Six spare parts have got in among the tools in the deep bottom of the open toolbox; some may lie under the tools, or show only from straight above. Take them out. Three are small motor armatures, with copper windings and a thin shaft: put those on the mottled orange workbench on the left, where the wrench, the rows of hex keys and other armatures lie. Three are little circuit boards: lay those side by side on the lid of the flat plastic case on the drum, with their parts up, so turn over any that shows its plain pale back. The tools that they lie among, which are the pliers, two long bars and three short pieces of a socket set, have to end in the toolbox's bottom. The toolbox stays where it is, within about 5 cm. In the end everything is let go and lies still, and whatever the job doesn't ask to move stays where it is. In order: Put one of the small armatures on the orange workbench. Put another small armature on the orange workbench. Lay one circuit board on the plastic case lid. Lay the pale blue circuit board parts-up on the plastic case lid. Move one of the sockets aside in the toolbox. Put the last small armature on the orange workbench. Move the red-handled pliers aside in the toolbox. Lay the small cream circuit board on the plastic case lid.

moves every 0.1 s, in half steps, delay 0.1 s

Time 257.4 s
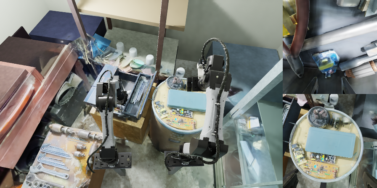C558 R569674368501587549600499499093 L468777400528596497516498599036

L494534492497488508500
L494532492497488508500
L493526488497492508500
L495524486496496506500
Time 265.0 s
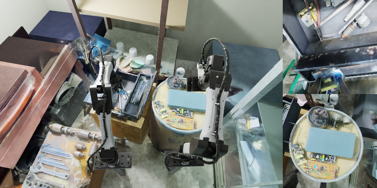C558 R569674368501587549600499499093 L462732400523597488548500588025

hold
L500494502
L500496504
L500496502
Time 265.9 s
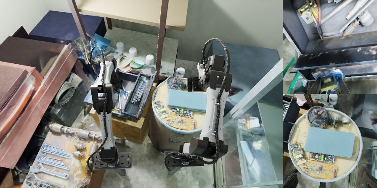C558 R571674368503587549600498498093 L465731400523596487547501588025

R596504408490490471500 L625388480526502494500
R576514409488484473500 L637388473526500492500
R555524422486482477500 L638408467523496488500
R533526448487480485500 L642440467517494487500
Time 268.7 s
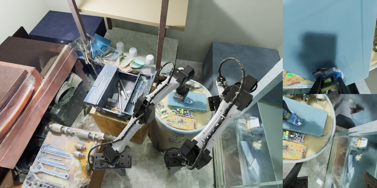C558 R594679346519589542597477505093 L564727382535594499551481584025

hold
L500496502
L498496500
L498494500
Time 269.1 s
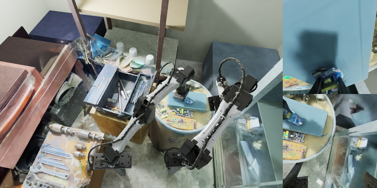C558 R594679346519589542597477505093 L565728383536593500551481584025

L498496500
L498496500
L498496500
L498496500
L498496500
L498496500
L498496500
L498496500
L498496500
L498496500
L498496500
L498496500
L498490500500500500518
L496482500502500498518
L496468502504500496512
L496460500504500494500
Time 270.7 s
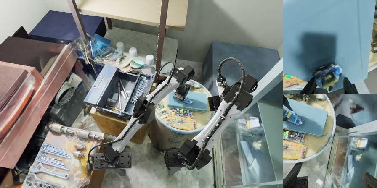C558 R594679346519589542597477505093 L564727383535594500551481584041

L492432501507502490500
L488408501511502487500
L444404506517510491500
L404412510526516496500
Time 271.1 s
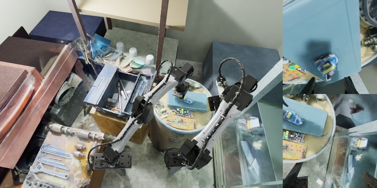C558 R594679346519589542597477505093 L561718383538592504550476583042

L365444519530524504500
L358458537540530503500
L363482547543538509500
L365498549543542515500
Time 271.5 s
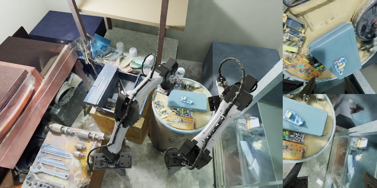C558 R594679346519589542597477505093 L533710384533594511558471576042

L367506555542552525500
L363506559540558534500
L362508569541566543500
L358514571537572554500
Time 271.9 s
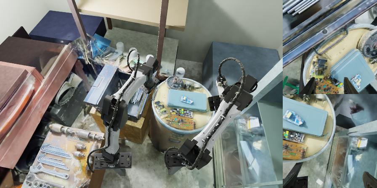C558 R594679346519589542597477505093 L509712391522595521576470558042

L356518571536574560500
L354518573534576562500
L354528573530572560500
L357532579528568556500
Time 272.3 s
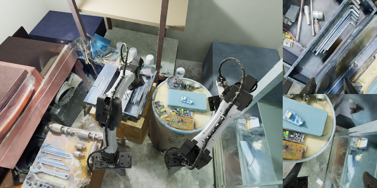C558 R594679346519589542597477505093 L484718399502596528595490528042

L365546579519560551500
L369556580515554547500
L379576580511548541500
L385602577505544540500
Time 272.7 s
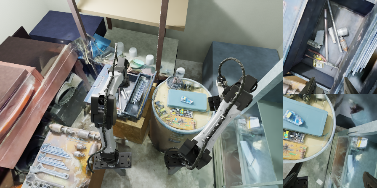C558 R594679346519589542597477505093 L463724406488593534599509509042

L422636561500534530500
L455652551503526522500
L485652543507520514500
L497646544511514509500
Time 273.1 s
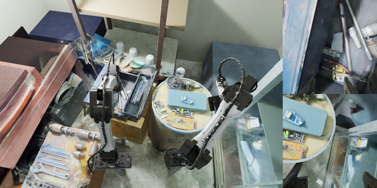C558 R594679346519589542597477505093 L449748409479593531597524494042

L501616546514510505500
L503594544514506505500
L503572540514506503500
L504564536512504503500
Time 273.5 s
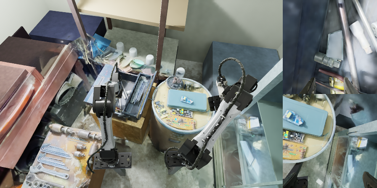C558 R594679346519589542597477505093 L448763412478591534596527492042

L506550526510504501500
L507538520506504500500
L505526516504504500500
L507520516504504500500
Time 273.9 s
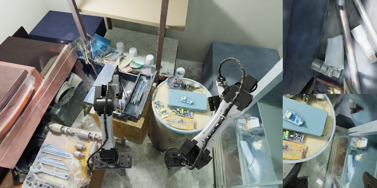C558 R594679346519589542597477505093 L448767413477590536596527493042

L509522513
L509522511
L506520508
L505512508
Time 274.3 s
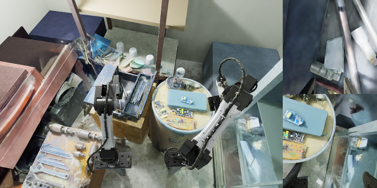C558 R594679346519589542597477505093 L448770414477590537596528492042

L505500510
L505496508
L505496508
L504496506
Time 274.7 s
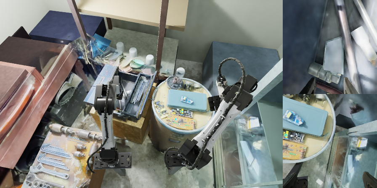C558 R594679346519589542597477505093 L448770414477590537596528492042

L504498504
hold
hold
hold
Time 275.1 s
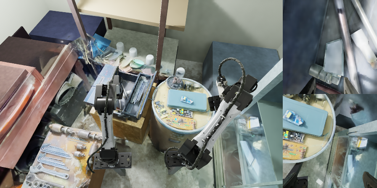C558 R594679346519589542597477505093 L448770415477590538596528492042

hold
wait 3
L496522502500500498505
L495542508500500498505
L493552510
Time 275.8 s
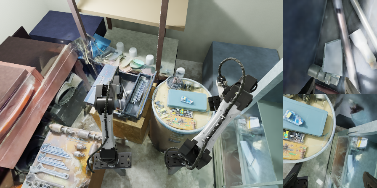C558 R594679346519589542597477505093 L449772415478590538596527491046

L489548513502500498500
L487530517
L487516521508500497500
L483510519508500497500
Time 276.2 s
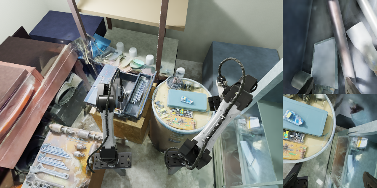C558 R594679346519589542597477505093 L449780416479591537596526490046

L483516513
L486514507
L490510505
L496504500
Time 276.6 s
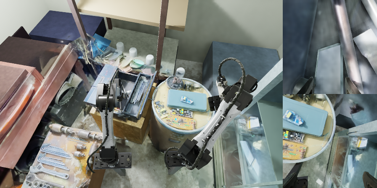C558 R594679346519589542597477505093 L447781417479590538596526491046

L496502500
L496502500
L496502500
L496502500
L496502500
hold
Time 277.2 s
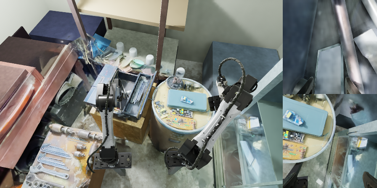C558 R594679346519589542597477505093 L447781417480590539596526491046

hold
hold
L498500498500498500495
L498500498500498500495
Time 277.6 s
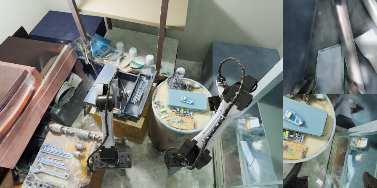C558 R594679346519589542597477505093 L447782418480590539596525491045

L498500498500498500490
L498500498500498500490
L498500498500498500490
L500500498500498500490
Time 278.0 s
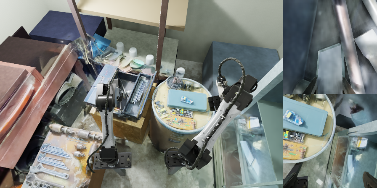C558 R594679346519589542597477505093 L447782418480590539596525491035

L500500498500500500495
L500500498500500500495
L500500498500500500495
L500500498500500500505
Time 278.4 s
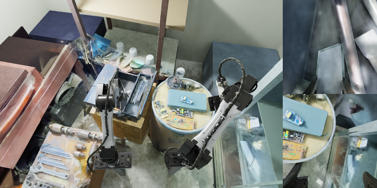C558 R594679346519589542597477505093 L447782418480590539596525491035

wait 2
L506488496502492500500
L510476493506484500500
L515464491506482500500
L517450489506484500500
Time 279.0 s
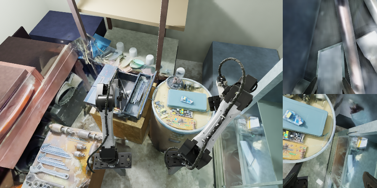C558 R594679346519589542597477505093 L447782417479589540597524496035

L526426492504494498500
L528402496504500498500
L530370502504508500500
L534354502500514500500
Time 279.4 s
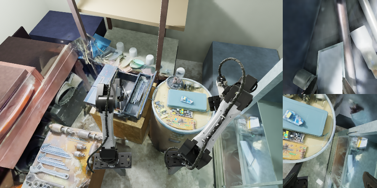C558 R594679346519589542597477505093 L449775415479590539597523498035

L534350498496514502500
L528352496494512504500
L522352495494510504500
L515352491494508504500
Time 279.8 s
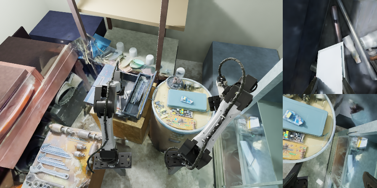C558 R594679346519589542597477505093 L453756415481590540597523495035

L511354487496506504500
L511356487496504504500
L509394485496504504500
L509430485498504504500
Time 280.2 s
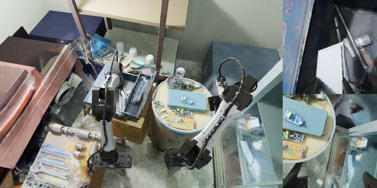C558 R594679346519589542597477505093 L454738416481590539597523493035

L507460482496504504500
L505470486498504504500
L506466494502504504500
L506464498504504504500
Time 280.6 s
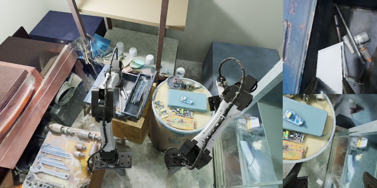C558 R594679346519589542597477505093 L454735414481591536597523492035

L506464500506504504500
L504470504506502504500
L500480504
L498494504
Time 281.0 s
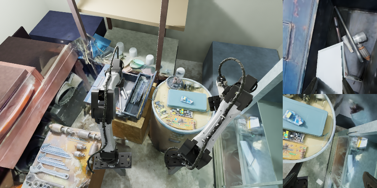C558 R594679346519589542597477505093 L455731414481590538597524491035

hold
hold
hold
hold
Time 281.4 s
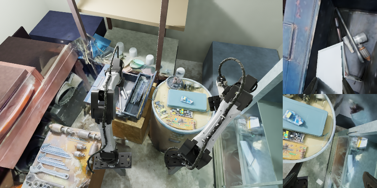C558 R594679346519589542597477505093 L455730414480590539596525492035

L500504502
L500504502
L500504500
L500504500
L500504500
L500504500
L500504500
L500504500
L500504500
L500504500
L500504500
R482508527504508524467 L532480504507494480500
R465516552507514550467 L565454508515486457500
R447520578511524575482 L607420511523478428500
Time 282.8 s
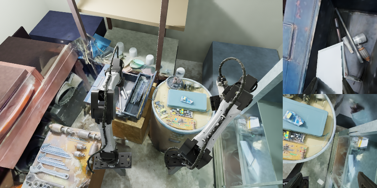C558 R594680347516590541598481503070 L456730414482590539597523493035

R432518591514528591500 L639390513530472408500
R420510591510534600500 L663374510529470390500
R414502590505536604500 L675374507524470380500
R413498588497538604500 L680390497510476371500
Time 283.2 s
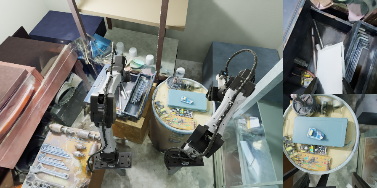C558 R586686362481588544595527487061 L477715416516584552597476508035

R413494584491538607500 L683408484498484368500
R415490580485538605500 L684422470480496367500
R419486577479536606500 L686420462472506368500
R421484575471534604500 L683412448462518374500
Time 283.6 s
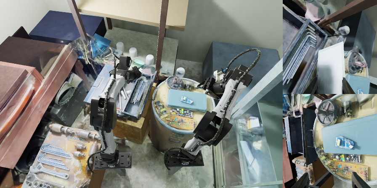C558 R577689375450574544568565468061 L502707414558564551566427518035

R425482575467532604500 L676412437454530379500
R424482569464530598500 L660416426447542393500
R426482567464526592500 L645432419442550407500
R435482556474520570500 L612456427445550429500
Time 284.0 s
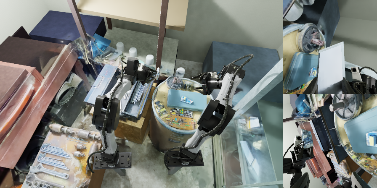C558 R568690385429556542533580449061 L524698407587537533528409529035

R443490544481514551500 L584472433453546447500
R452498533488510535500 L559478444461540460500
R458500529493506522500 L547480451470534468500
R471492520499504516500 L530486462481526479500
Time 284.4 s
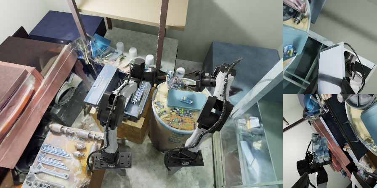C558 R560693391420544542510578438061 L539693399598516509510413548035

R481482513503502510500 L518494471487520487500
R488478505505502508500 L507500480494514492500
R488478501505500508500 L503506484496510494500
R488478497505498508500 L503510488496508496500
